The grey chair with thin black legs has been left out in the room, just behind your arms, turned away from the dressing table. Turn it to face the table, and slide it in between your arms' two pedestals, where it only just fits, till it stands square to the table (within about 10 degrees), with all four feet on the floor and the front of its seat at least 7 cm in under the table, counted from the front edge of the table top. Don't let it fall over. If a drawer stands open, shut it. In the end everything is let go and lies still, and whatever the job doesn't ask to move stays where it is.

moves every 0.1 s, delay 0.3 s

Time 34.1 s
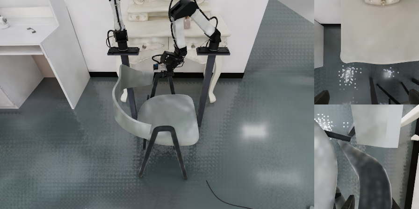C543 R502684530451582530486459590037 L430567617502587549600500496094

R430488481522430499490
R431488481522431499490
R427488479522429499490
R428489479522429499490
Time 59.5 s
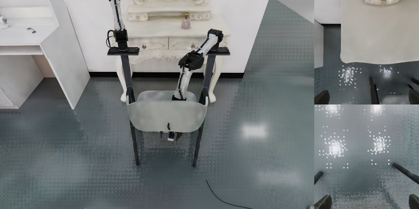C543 R510734427478590461403482514093 L430567617502587549600500496094

R554563651546506481500
R554561653545506480500
R553559651544507480500
R552557649543507480500
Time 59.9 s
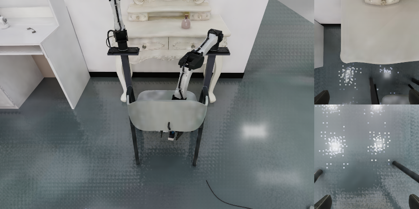C543 R511734430479591464402482512093 L430567617502587549600500496094

R552556648543507479500
R553554647543507479500
R553552647544507478500
R554551647544507478500
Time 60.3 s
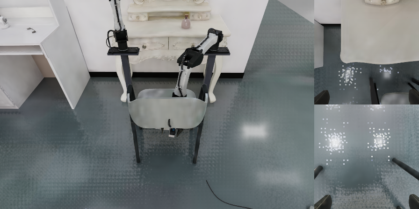C543 R512733436479592467402482510093 L430567617502587549600500496094

R554549646543507478500
R555547647543507478500
R555545647543507478500
R555544645543507478500
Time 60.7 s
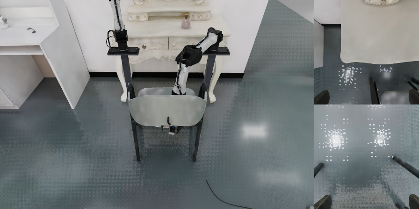C543 R512733441481593469402483509094 L430567617502587549600500496094

R556543643543507478500
R557541641543507478500
R557539640543507478500
R558537640543507478500
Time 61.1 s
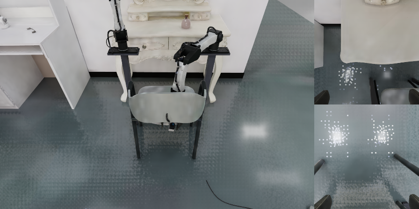C543 R512732448483594472402484508094 L430567617502587549600500496094

R558536640543507478500
R559535640543507477500
R559533639542507477500
R559532637542507477500
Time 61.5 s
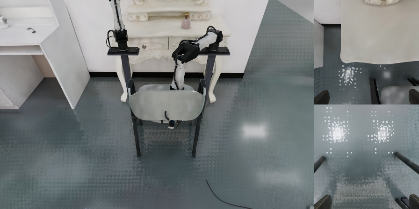C543 R512731453484595474401485506094 L430567617502587549600500496094

R560530637542507477500
R560529636542506477500
R561528635542506477500
R562528632542506478500
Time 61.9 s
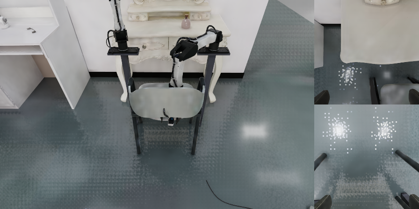C543 R512731459486596477401487505094 L430567617502587549600500496094

R562527628542506478500
R563527622541506478500
R563528618540507478500
R563528616540507479500
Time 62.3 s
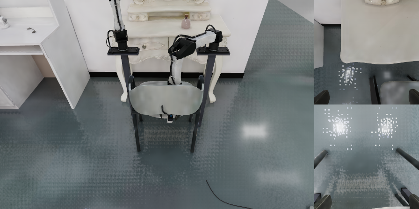C543 R511730465487597479401488505094 L430567617502587549600500496094

R563528615540507479500
R563528615540507479500
R563528616540507479500
R563528615540507479500
R563528615540507479500
R564527618540507478500
R565526620541507478500
R567524625542507477500
R569523629543507477500
R570521631544507477500
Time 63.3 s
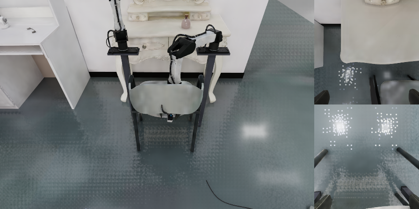C543 R512730466488597480401488504094 L430567617502587549600500496094

R572520632544507476500
R571519632544507476500
R570517631544507476500
R570516632543507476500
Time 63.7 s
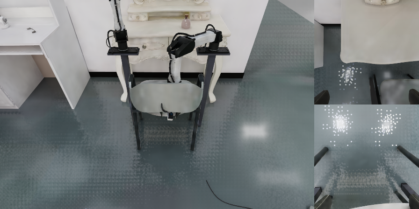C543 R512729471489598483401489503094 L430567617502587549600500496094

R570515632543507476500
R570514632543507476500
R570513630543507476500
R571512629542507477500
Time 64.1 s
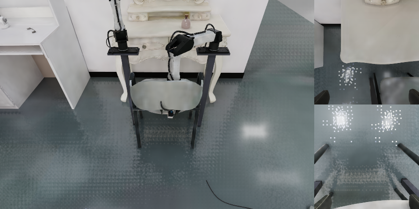C543 R513729477490598486401490502094 L430567617502587549600500496094

R571511627540507477500
R571511625539507478500
R570511623537507478500
R568511620535508479500
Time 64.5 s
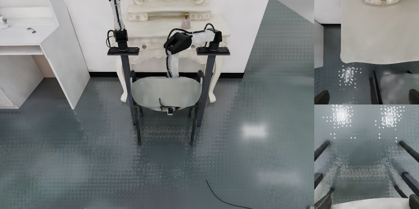C543 R513728485491599489400491501094 L430567617502587549600500496094

R566510616534508480500
R564510613533508480500
R563509609532508481500
R561509605530507481500
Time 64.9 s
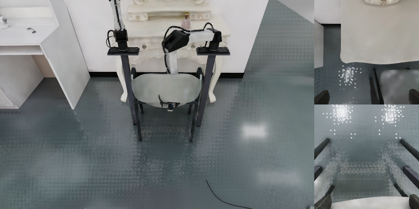C543 R514728495491599491400491501094 L430567617502587549600500496094

R559508602529507482500
R557508599528507482500
R554507595528507483500
R551507592527507484500
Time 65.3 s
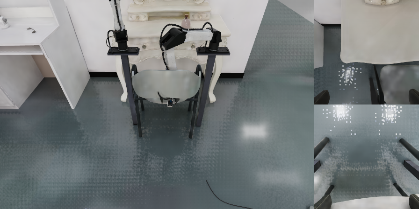C543 R514728505491599492400491502094 L430567617502587549600500496094

R548507589526507485500
R546506586525507485500
R542506584525507486500
R540506581525507487500
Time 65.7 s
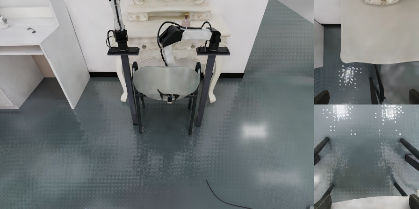C543 R514728514491599493400491503094 L430567617502587549600500496094

R538506578524507488500
R536505576524506488500
R533505575523506489500
R530505575523506490500
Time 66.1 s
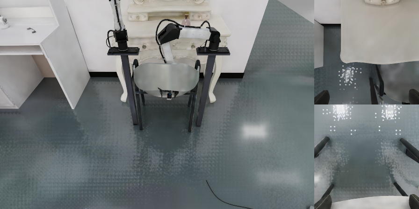C543 R514728523491599493400491504094 L430567617502587549600500496094

R528504574523506491500
R525504573523506492500
R522504571523506492500
R520503570523506493500
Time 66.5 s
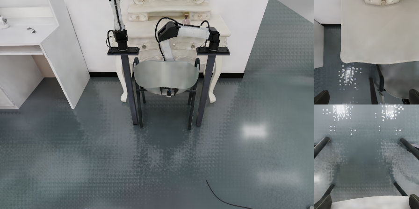C543 R514728531491599493400491504094 L430567617502587549600500496094

R518503570523506493500
R517503568523506494500
R516503566523506494500
R518503560523506493500
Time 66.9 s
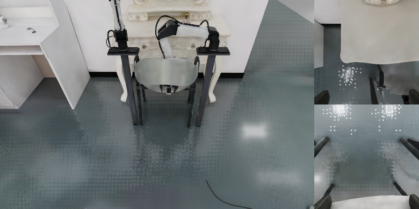C543 R514728537490599493401490505094 L430567617502587549600500496094

R518503554523506493500
R518503550523506493500
R518503548522506493500
R518503548522506493500
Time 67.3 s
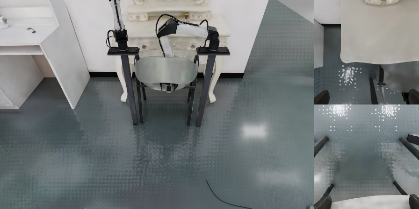C543 R514728542490599494401490505094 L430567617502587549600500496094

R518503548522506493500
R518503548522506493500
R518503548522506493500
R516504542520505493500
R515504537518505493500
R510506522514504493500
R506509508509504493500
R500511488502503494500
R495513468494502495500
R498506464483501496500
R505499462474500495500
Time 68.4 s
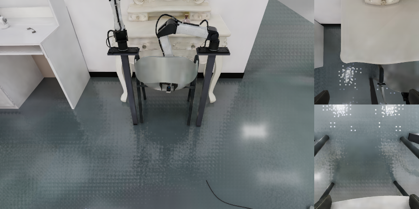C543 R513729541491600496401491506094 L430567617502587549600500496094

R514490470466500494500
R514484476462500494500
R512471488461503496500
R511460494461504498500
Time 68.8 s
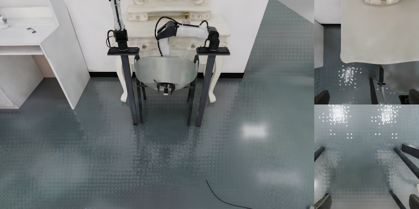C543 R509729533488597481401489506094 L430567617502587549600500496094

R508447505469510500500
R504435514478514501500
R500428521488518501500
R495429526495520501500
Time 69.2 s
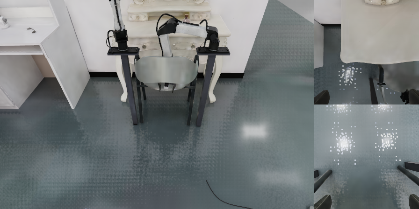C543 R512723535485587453402493518094 L430567617502587549600500496094

R495431527499522499500
R496433528501523497500
R497434526503523495500
R500434524504523493500
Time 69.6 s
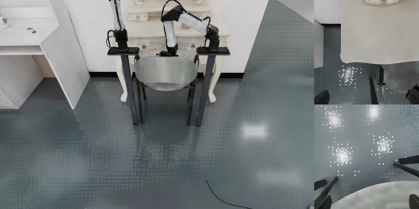C543 R513702543474584452407492536094 L430567617502587549600500496094

R504435519504522490500
R508435516503522488500
R512436513502521487500
R516436510502520486500
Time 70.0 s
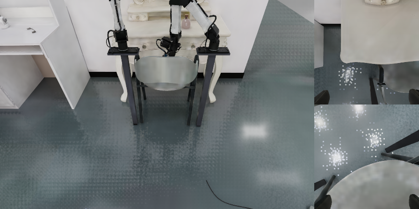C543 R510680551464586464416487553094 L430567617502587549600500496094

R519437506501519485500
R520438504501519484500
R516436504501518485500
R513433503502517487500
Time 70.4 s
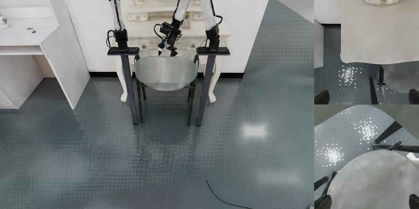C543 R509658557462589476427486567094 L430567617502587549600500496094

R513439500501515487500
R515446498501513487500
R515460497500511488500
R515470497499508490500
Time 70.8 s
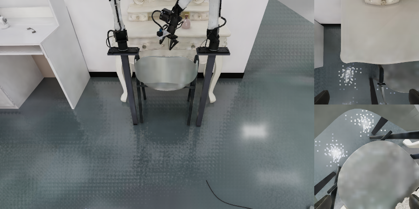C543 R509638560465592485437488577094 L430567617502587549600500496094

R514480496499506493500
R510485497500504495500
R506487498500503498500
R503487498
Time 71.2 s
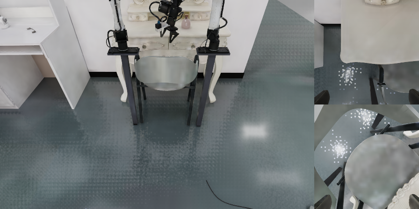C543 R511630560472595487442494581094 L430567617502587549600500496094

R501486498
R500486499
R499488499
R499493499
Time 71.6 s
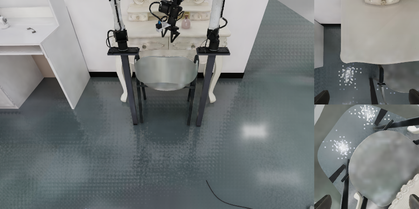C543 R513630559474596487443496582094 L430567617502587549600500496094

R501498499
hold
hold
hold
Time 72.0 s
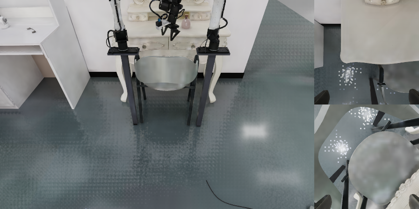C543 R512627559473595488444495583094 L430567617502587549600500496094

hold
hold
hold
hold
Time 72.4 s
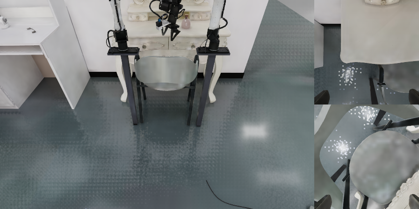C543 R513627559473596488444495583094 L430567617502587549600500496094

hold
hold
hold
hold
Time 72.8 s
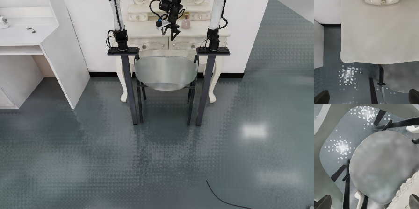C543 R513627559473596488444495583094 L430567617502587549600500496094

hold
hold
hold
hold
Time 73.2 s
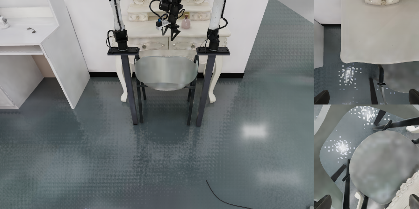C543 R513627559473596488444495583094 L430567617502587549600500496094

done
